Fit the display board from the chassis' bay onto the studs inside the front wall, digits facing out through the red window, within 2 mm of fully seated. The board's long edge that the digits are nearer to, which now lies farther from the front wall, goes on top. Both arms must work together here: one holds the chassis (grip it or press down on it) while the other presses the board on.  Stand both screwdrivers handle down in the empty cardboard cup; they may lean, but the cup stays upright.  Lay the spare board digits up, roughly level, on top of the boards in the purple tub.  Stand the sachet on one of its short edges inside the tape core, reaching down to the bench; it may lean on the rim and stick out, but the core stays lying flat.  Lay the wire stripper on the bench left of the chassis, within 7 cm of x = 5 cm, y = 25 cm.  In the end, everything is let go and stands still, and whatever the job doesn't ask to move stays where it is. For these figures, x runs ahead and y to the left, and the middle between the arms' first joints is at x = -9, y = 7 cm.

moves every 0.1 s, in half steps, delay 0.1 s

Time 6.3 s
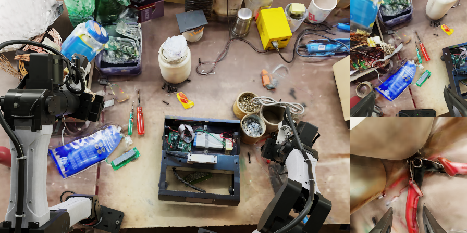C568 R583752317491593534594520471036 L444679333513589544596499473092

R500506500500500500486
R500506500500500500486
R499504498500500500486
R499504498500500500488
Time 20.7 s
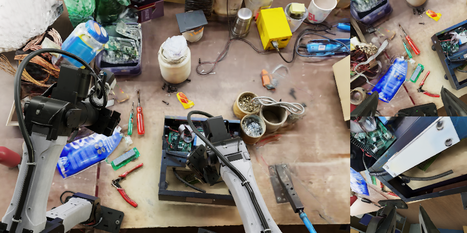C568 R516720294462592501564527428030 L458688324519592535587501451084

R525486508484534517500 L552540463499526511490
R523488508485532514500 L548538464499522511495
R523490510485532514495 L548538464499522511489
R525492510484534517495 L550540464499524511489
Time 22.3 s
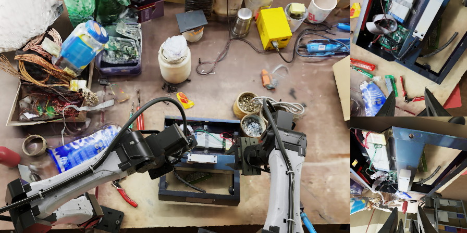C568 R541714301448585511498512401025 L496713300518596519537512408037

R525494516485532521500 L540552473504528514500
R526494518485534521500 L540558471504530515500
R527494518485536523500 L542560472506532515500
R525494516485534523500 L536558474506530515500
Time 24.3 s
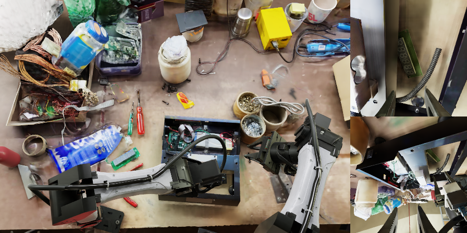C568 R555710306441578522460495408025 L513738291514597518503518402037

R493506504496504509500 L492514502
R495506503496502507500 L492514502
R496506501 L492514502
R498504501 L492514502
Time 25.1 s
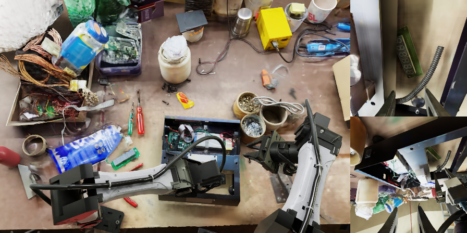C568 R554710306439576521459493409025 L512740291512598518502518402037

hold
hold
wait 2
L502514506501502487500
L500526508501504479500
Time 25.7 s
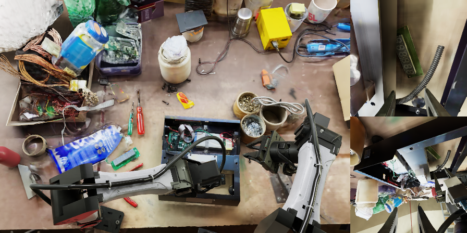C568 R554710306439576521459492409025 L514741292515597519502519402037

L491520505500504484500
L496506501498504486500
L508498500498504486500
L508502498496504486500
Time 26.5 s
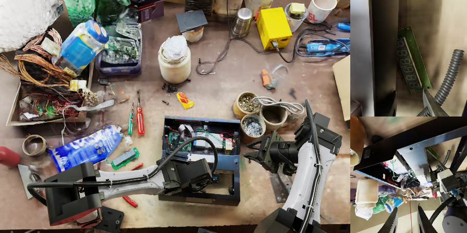C568 R554710306439576521459492409025 L513748294524595521502521402030

L506508498
L503508495
L502504493
L502502493
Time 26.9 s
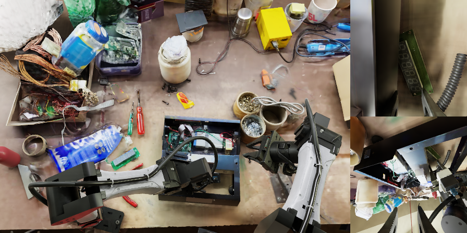C568 R554710306439576521459492409025 L513749294525595521502521402030

L502500493
L502500493
L503500495
L502500493
L502500493
L503500495
L502500493
L502500493
L502500493
L502500493
L503500495
L503500495
hold
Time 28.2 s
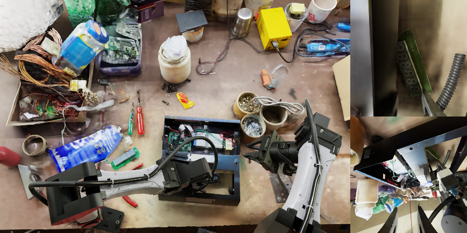C568 R554710306439576521459492409025 L513749294525595520501520402030

hold
hold
L504504499
L506510500
L509514502
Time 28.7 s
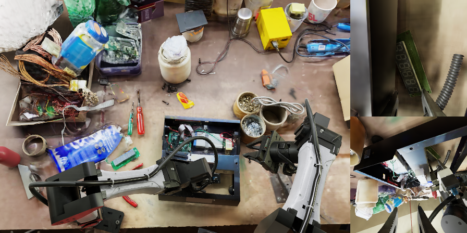C568 R554710306439576521459492409025 L514749294526595519501519402030

L506514500
L506518500
L504522501
L500522500
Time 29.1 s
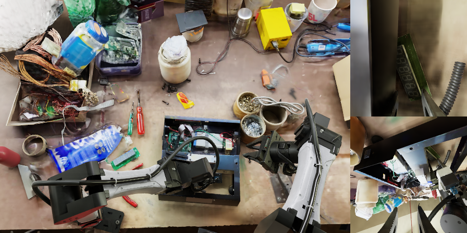C568 R554710306439576521459492409025 L516750294528594519502519402029

L498520501
L496518501
L498506501
L498506501
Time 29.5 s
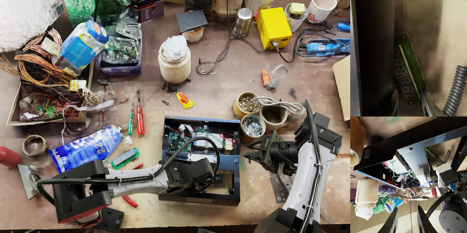C568 R554710306439576521459492409025 L516752294527595518501518402029

L499506502
L498506501
L498506501
L499506502
L498506501
L498506501501498502495
L498506501501498502495
L498506501501498502490
L498506501501498502490
L496506501501498502490
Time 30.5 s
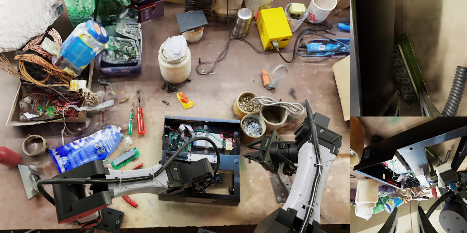C568 R554710306439576521459492409025 L516752294527595518501519402023

L500500500500500500490
L500500500500500500495
L500500500500500500495
L500500500500500500495
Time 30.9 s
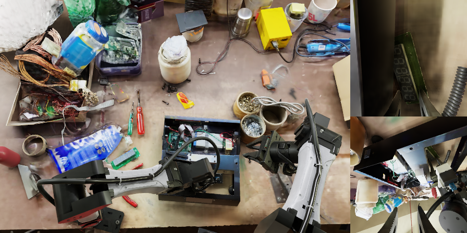C568 R554710306439576521459492409025 L516752294527595518501519402023

L499496498500500500505
L498490494
L499488488490500501500
L500486484484500500500
L502484483484500500500
L507484480479500497500
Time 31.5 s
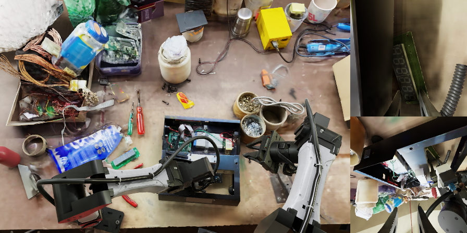C568 R554710306439576521459492409025 L515751293525596514501514401023

L508482475475500498500
L511482478478500496500
L516484483486500493500
L518484491490500494500
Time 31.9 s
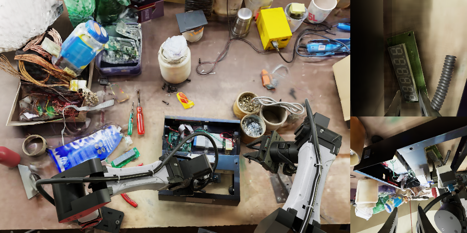C568 R554710306439576521459492409025 L514751291523597507501507400022

L516484491492500494500
L517484493494500493500
L517484493495500495500
L517484493497500495500
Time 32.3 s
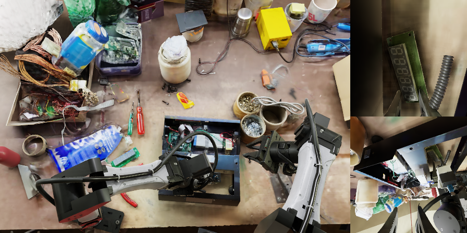C568 R554710306439576521459492409025 L514751291524597506501505400022

L517484493497500495500
L517484493497500495500
L517484493497500495500
L517484493497500495500
L517484493497500495500
L515486496497500495500
L514488498
L509492502
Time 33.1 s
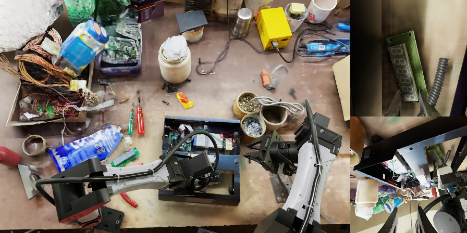C568 R554710306439576521459492409025 L515750290525597503502503400022

L507492504
L505494505
L505494505
L505494505
L505494503
L505494503
L505494505
L505494505
L505494505
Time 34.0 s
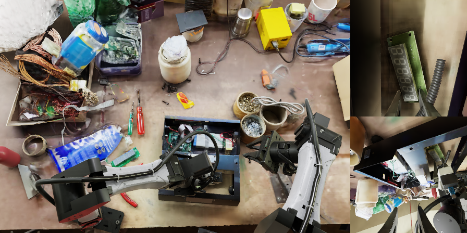C568 R554710306439576521459492409025 L515750289525597503502502400022

L505494505
L505494505504500499505
L505494505
L503496503502500499505
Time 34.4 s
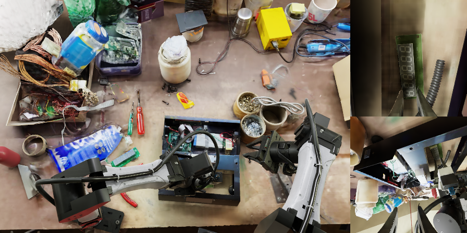C568 R554710306439576521459492409025 L515750290525597503502502400014

L501498504502500499505
L501498504
L503496503502500499505
L503498503
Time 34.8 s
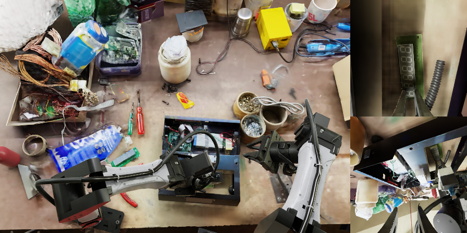C568 R554710306439576521459492409025 L515750290525597503502502400008

L503498503502500499505
L503498503502500499505
L503498503
L503498503502500499505
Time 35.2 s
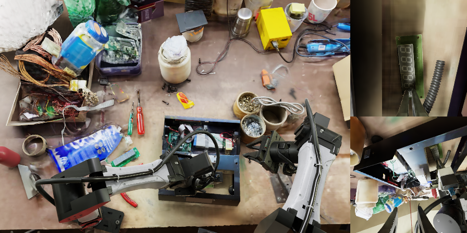C568 R554710306439576521459492409025 L516749290526597503502502400001

hold
L501498502502500499505
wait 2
L499496502502500499525
L499492502502500499525
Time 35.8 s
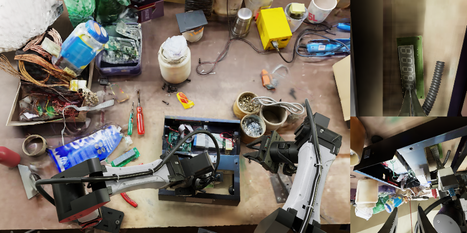C568 R554710306439576521459492409025 L516749290526597503502503400011

L505492503503502512521
L513492503506506521508
L524496506510508528507
L524504504511510534500
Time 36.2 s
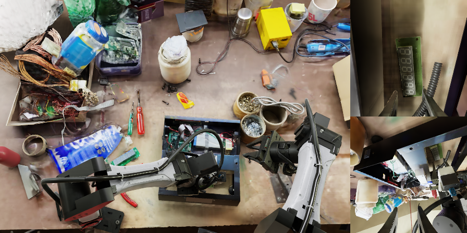C568 R554710306439576521459492409025 L518748289512599502499502400034

L521510509511508532500
L518512512511508526500
L509516512510504514500
L503518510508504506500
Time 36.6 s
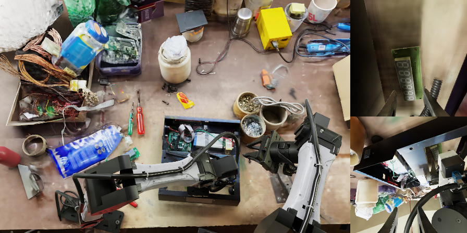C568 R554710306439576521459492409025 L520750290500600505495505400034

L498514507505502503500
L497518505505502503496
L495522503
L493522504
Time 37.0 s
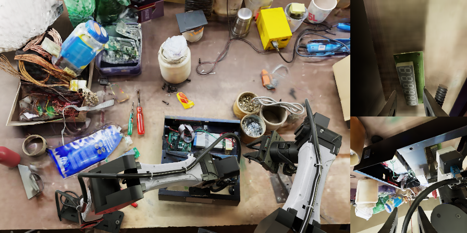C568 R554710306439576521459492409025 L521751290500600506495506400031

L490518501
L488516501
L488514501
L487514499
L488514501
L488514501
L487514499
L487514499
L487514499
L487514499
L487514499
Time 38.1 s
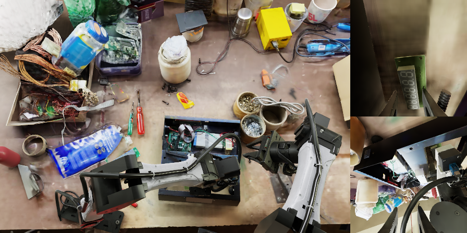C568 R554710306439576521459492409025 L522752291501600506495506400031

L487514499
L487512499
L489508499
L491504498
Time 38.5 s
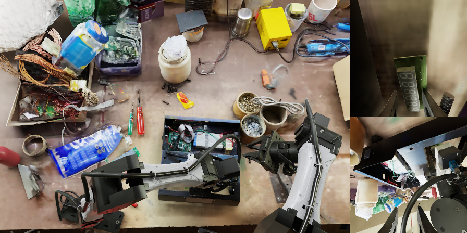C568 R554710306439576521459492409025 L521752291499600507495507400031

L491504498
L492504500
L491504498
L491504498
L492504500
L491504498
L491504498
L491504498
L492504500
L491504498
L491504498501502502495
L491504498501502502495
L492504500501502502490
L494502502501500502490
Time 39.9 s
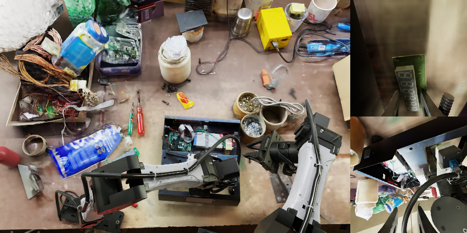C568 R554710306439576521459492409025 L521753290499600507494507400023

L494504502499500502490
L494504502499500502490
L494504500499500502495
L494504500499500502495
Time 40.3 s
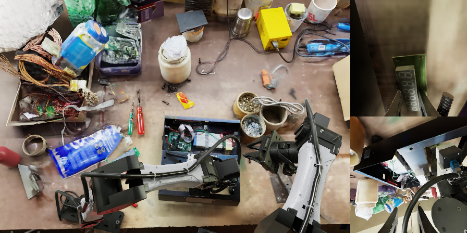C568 R554710306439576521459492409025 L521753290499600507494507400021

L494504500499500502495
L494504500499500502505
L494504500
L494504502
L494504502
L494504500
L494504500
L494504500
L494482500
L493462498
L497442497
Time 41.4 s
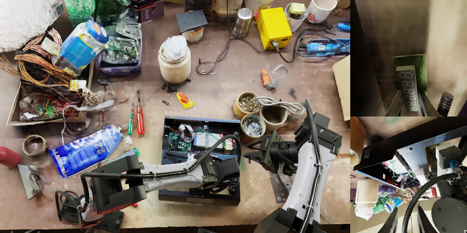C568 R554710306439576521459492409025 L519752290496600506494506400021

L515422500502500491500
L528406503502500485500
L530396502504500482500
L530400502506502482500
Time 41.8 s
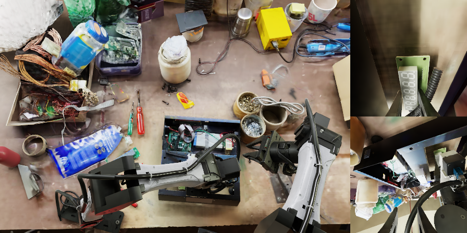C568 R554710306439576521459492409025 L517745289492600505494505400020

L525406502507506481500
L521420503517516479500
L520432505526526474500
L517438508533532475500
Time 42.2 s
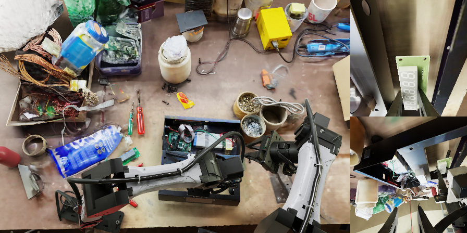C568 R554710306439576521459492409025 L521736289500599512488512401020

L498450509536534480500
L493458512540534485500
L492458515542534487500
L494454516544532486500
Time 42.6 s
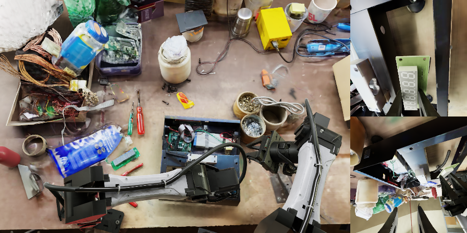C568 R554710306439576521459492409025 L521732289514595528473531409020

L492452517544532488500
L492452517546530488500
L493452519549528489500
L489452520549524491500
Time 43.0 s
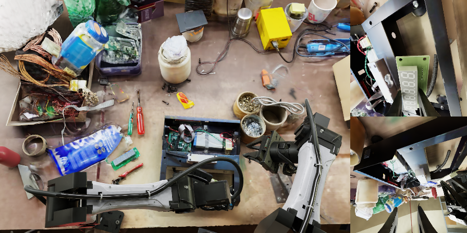C568 R554710306439576521459492409025 L521728289527586544462551423020

L487450522551522490500
L485450523551520490500
L484450525554518492500
L480452526556514493500
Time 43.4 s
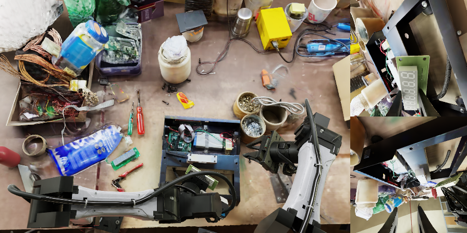C568 R554710306439576521459492409025 L521723291539571558458570443020

L477454529557512495500
R473496484495502503500 L473458530555508498500
R448492468489502507500 L471460532554504500500
R442490462488502509500 L472466528544500503500
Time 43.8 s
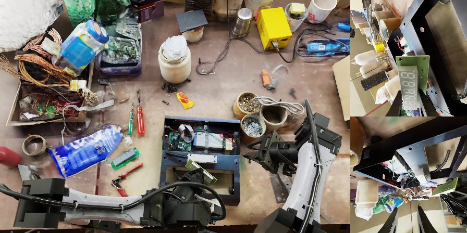C568 R552711305438576519459489409025 L520720294547551571459585466020

R436482461490502509500 L472470526540496504500
R438482463488502509500 L476468525537496500500
R438484463488502509500 L475470523535494499500
R449488470490504509500 L476474519530494502500
